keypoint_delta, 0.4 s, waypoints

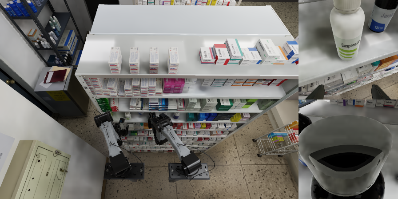R 32 1191 528, -21 35 92, 97 -1 22, 47. L -192 1188 456, 28 54 79, 95 0 -33, 65. Camera 1226, 1 86 51, 100 -1 0

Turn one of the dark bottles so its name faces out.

R446495508634487531617489462 L500500500496500502504500498
